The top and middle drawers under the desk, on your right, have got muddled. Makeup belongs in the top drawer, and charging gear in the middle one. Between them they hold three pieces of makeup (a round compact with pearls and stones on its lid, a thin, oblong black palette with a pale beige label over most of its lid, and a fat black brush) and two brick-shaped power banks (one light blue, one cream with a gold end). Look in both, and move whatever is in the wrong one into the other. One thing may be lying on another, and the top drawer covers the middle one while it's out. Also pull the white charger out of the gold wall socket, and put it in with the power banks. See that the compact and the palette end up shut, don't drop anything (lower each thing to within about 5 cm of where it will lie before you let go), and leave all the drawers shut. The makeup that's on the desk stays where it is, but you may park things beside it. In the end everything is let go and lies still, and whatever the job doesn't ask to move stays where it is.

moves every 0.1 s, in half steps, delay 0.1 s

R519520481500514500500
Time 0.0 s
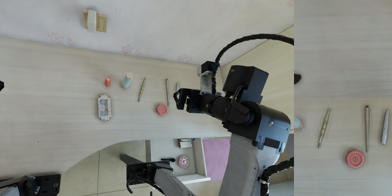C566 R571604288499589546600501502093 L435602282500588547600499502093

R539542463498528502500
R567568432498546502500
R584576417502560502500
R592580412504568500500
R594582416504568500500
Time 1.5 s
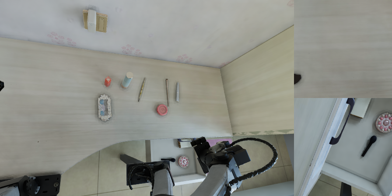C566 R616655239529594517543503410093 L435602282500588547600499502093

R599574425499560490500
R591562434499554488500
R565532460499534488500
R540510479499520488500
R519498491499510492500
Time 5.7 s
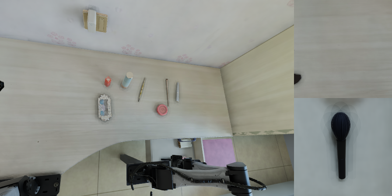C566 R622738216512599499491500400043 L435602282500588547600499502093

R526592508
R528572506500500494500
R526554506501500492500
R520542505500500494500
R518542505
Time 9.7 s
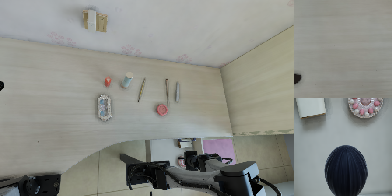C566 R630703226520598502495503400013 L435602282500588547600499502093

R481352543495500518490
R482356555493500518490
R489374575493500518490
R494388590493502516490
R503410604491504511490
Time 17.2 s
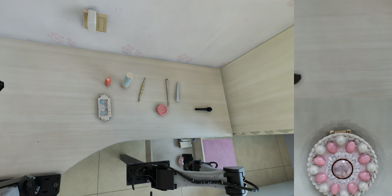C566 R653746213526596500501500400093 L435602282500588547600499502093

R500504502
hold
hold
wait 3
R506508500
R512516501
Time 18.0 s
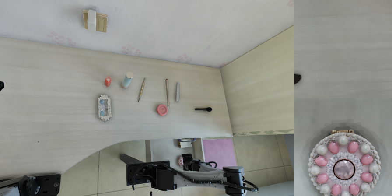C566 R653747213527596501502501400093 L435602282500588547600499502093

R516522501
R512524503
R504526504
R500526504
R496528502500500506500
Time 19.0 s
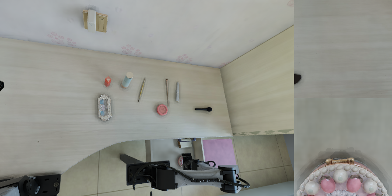C566 R658756213528596501502501400093 L435602282500588547600499502093

R496518502
R492510501
R490504503
R492502503
R490502501
R490502501
R492502501
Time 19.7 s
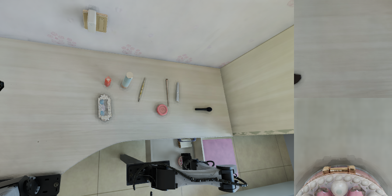C566 R659759213527596501502501400093 L435602282500588547600499502093

R494502502
R496502502
hold
hold
hold
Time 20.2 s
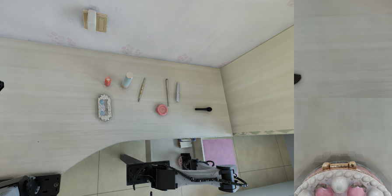C566 R658759213526597501502501400093 L435602282500588547600499502093

hold
R500500502500500500463
R500500500500500500463
R500500500500502500477
R500500500500502500477
R500500500500502500477
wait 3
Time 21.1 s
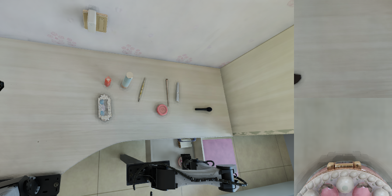C566 R658759213526597501502501400080 L435602282500588547600499502093

hold
R492472499
R486446499
R476398498
R490354499500500494490
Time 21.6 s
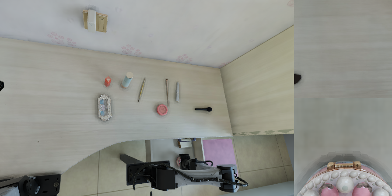C566 R651758213521598501501501400080 L435602282500588547600499502093

R518318503499500486490
R530306506499500482490
R519312515499498486490
R501322520499498492490
R486328523
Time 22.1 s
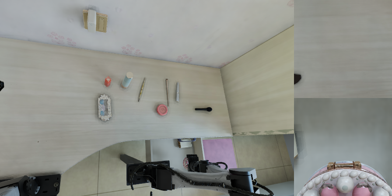C566 R650725215526597502502501400080 L435602282500588547600499502093

R480330523
R472332528
R464334532
R445346548499504508490
R434356558499504510490
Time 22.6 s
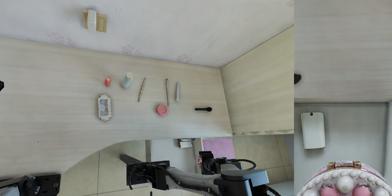C566 R649692223530595502504501400080 L435602282500588547600499502093

R427370577497504508490
R426378589498506504490
R417398601498508502490
R415414604498512502490
R415430606498514500490
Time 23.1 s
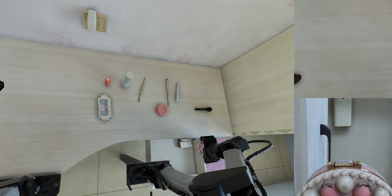C566 R634670244525597504509501400080 L435602282500588547600499502093

R418440609498516498490
R429464601498518494490
R440486592501520492490
R468524552501520492490
R495550520501520492490
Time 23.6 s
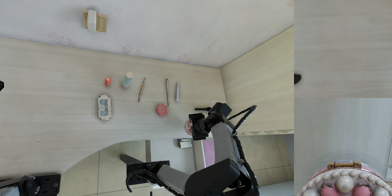C566 R616665268523597502510500400080 L435602282500588547600499502093

R516548499501516490490
R520540495501512490490
R522516501505506488490
R522498503505504488490
R518494499503504490490
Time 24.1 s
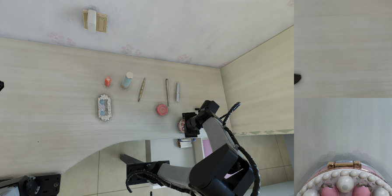C566 R614675269523597500504499400080 L435602282500588547600499502093

R516492497501502492490
R514494495501502492490
R514494495501502492490
R512494495500502494490
R510492495
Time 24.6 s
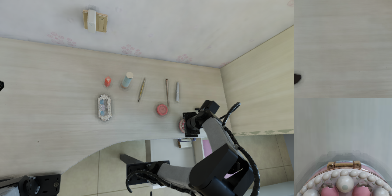C566 R615675269525597500503499400080 L435602282500588547600499502093

R506492496
R504494500
R502494502
R500494502
R500494502
R500496500
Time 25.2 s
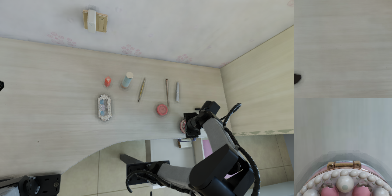C566 R616674269526597500502499400080 L435602282500588547600499502093

hold
hold
hold
R498500500500500500514
R498500500500500500514
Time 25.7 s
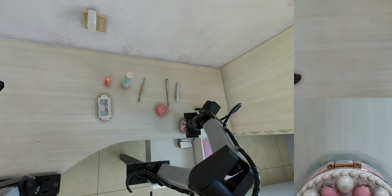C566 R616674269526596500502500400080 L435602282500588547600499502093

R500500500500500500513
hold
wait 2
R498478500
R498452500
R500420502
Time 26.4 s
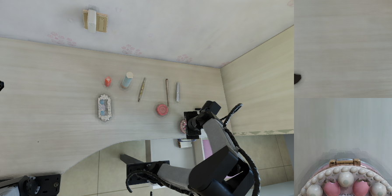C566 R616673269527596500502500400093 L435602282500588547600499502093

R504398504
R473392516502490496500
R440396524502480496500
R395416541504468494500
R374430556507460492500
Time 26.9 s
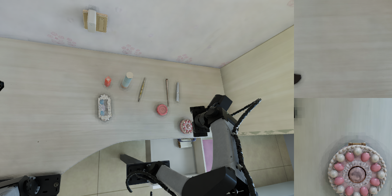C566 R612654273531595507509504401093 L435602282500588547600499502093

R365442563509458491500
R369444565511460489500
R375440570515462485500
R379436572519464485500
R379434574521464483500
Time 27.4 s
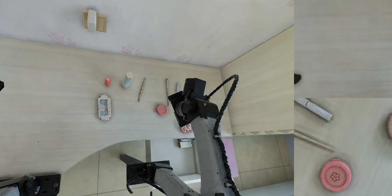C566 R584644287532592524544508411093 L435602282500588547600499502093

R381434574521464483500
R378436578519464483500
R378444580515464483500
R378448580515462483500
R376448578515460483500
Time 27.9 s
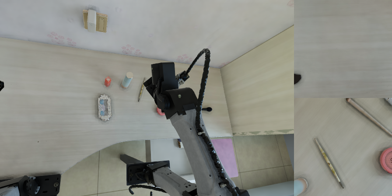C566 R556632302529584546570513430093 L435602282500588547600499502093

R374446580517458481500
R370442585519456481500
R368444587519454481500
R366444589519452481500
R364444589519450481500
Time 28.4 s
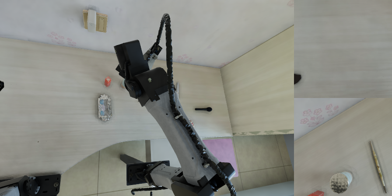C566 R530621317521576561589511456093 L435602282500588547600499502093

R360444587521450481500
R358446585521450481500
R354446584519448481500
R371454575517454481500
R388464563513458483500
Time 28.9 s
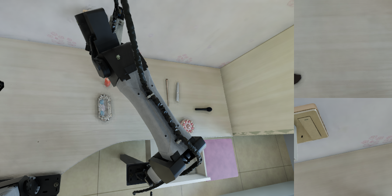C566 R503610334506566575599506487093 L435602282500588547600499502093

R428488533505470486500
R457504513501480492500
R476516500496488494500
R478516501496492498500
R478514501496492500500
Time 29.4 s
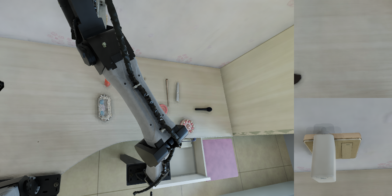C566 R494605340501561579600499499093 L435602282500588547600499502093

R476514500496494502500
R478512501498494502500
R482508501
R490502501
R496502504
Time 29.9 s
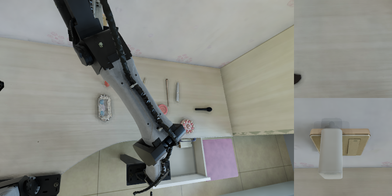C566 R492607339499563578600499502093 L435602282500588547600499502093

R498500504
R500496504
R500494502
R500494502
R500496502
R500496502
R500496502
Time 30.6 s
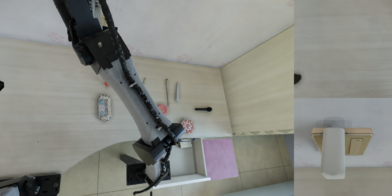C566 R491607340498563578600499503093 L435602282500588547600499502093

hold
hold
hold
hold
hold
R491516513500500500462
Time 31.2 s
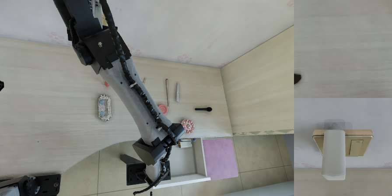C566 R491607340498563578600500503093 L435602282500588547600499502093

R480530527500500500462
R477538537500500500479
R479542537
R490532533
R498520532
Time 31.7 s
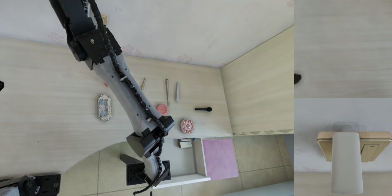C566 R487614345498563577600499503055 L435602282500588547600499502093

R500512530
R506512532
R506514528
R506514522
R505514516
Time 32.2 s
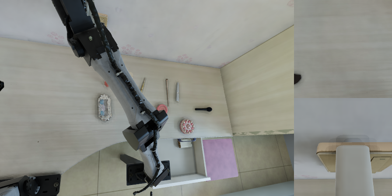C566 R486617350498562578600500503055 L435602282500588547600499502093

R505510516
R505506514
R505504510
R506502506
R506502504
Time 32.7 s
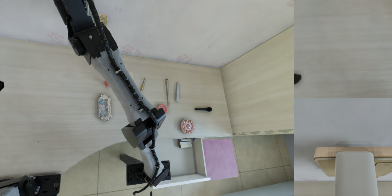C566 R486619352498562578600500503055 L435602282500588547600499502093

R506502504
R506502504
R506502504
R506502502
hold
hold
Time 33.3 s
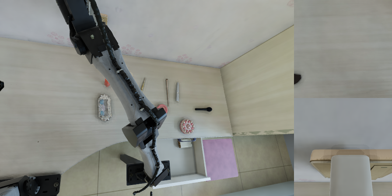C566 R487619352498563578600500503055 L435602282500588547600499502093

hold
hold
R500502498498500500460
R500502498498500500460
R500502498498502500476
R498502498500500500486
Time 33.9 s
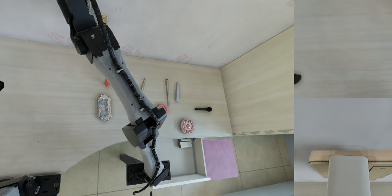C566 R487619352498563578600500503027 L435602282500588547600499502093

R498500498500500500486
R498502500500500500486
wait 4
R501502486
R502502472
R503500460
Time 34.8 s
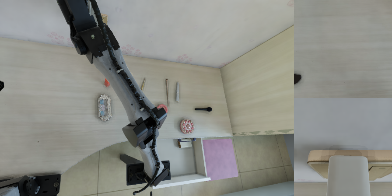C566 R487619352498562578600500503027 L435602282500588547600499502093

R504500448
R506500418494502496490
R510504388490502495490
R541520360486506493490
R578524361488514493490
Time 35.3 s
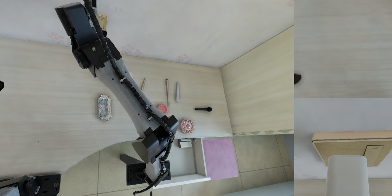C566 R488617344497558582600503502026 L435602282500588547600499502093

R623534368486524493490
R638512393500532500490
R646484410512536505490
R648470418518538507490
R651468426520540507490
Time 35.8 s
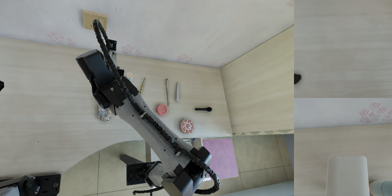C566 R510630317510568572600495492026 L435602282500588547600499502093

R651478424520540507490
R650490420516540505490
R650496418514538503490
R650496418514538501490
R652502412510538499490
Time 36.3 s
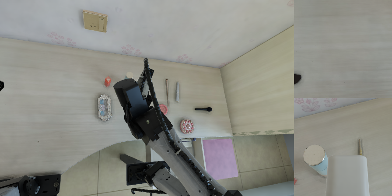C566 R539632300523566572595499470026 L435602282500588547600499502093

R651508408508536497490
R651512406506536496490
R649518404504534494490
R645520404500530494490
R635524405498524496490
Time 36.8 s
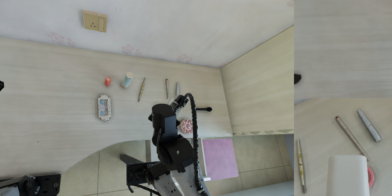C566 R570635282541562567584502446026 L435602282500588547600499502093

R629528406496520496490
R620530410494516496490
R614532415494510496490
R607530427498504496490
R604532439500498496490
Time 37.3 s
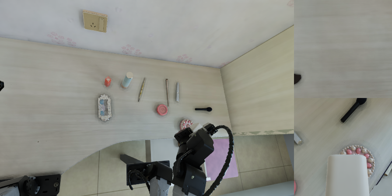C566 R602642259560564549563501422026 L435602282500588547600499502093

R599538455505494492490
R603544465507494488490
R602558473509496485490
R608562471509502479490
R610566473510508473490
